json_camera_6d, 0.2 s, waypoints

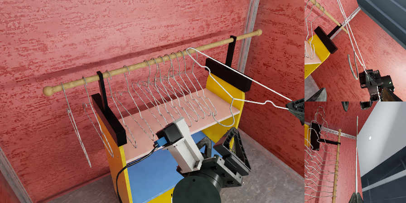R 332 14 538, -97 -16 -16, 22 -56 -80, 2. L 131 72 438, 45 -66 61, 50 -37 -78, 70. Camera 952, -3 -82 -57
{"right": {"position": [0.332, 0.014, 0.538], "rotation": [-0.037, 0.815, -0.578, 0.224, -0.557, -0.800], "gripper": 0.002}, "left": {"position": [0.131, 0.072, 0.438], "rotation": [-0.736, -0.657, -0.163, 0.505, -0.372, -0.779], "gripper": 0.070}}

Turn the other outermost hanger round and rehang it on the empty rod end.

{"right": {"position": [0.332, 0.014, 0.538], "rotation": [-0.041, 0.812, -0.582, 0.220, -0.561, -0.798], "gripper": 0.000}, "left": {"position": [0.140, 0.059, 0.455], "rotation": [-0.883, -0.438, 0.170, 0.168, -0.632, -0.757], "gripper": 0.070}}
